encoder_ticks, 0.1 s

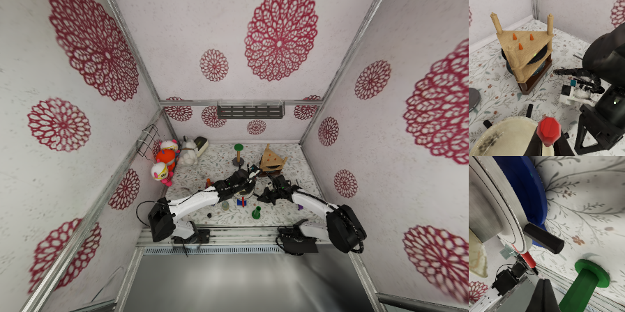R joints 24 72 33 -25 -41 62, 188 -99 84, 4 73 -68, -44 -60 -66, 0. L joints -57 81 61 -11 -5 -4, 246 -56 234, 53 -68 -50, -78 -62 1, 12. Camera -129 58 897, 64 0 -77, -1 -100 -1
2324,2872,2427,1764,1577,2758,0,1401,2974,2744,1925,1992,2004,12

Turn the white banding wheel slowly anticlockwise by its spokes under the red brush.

2331,2877,2430,1772,1581,2789,0,1401,2974,2744,1925,1992,2004,0
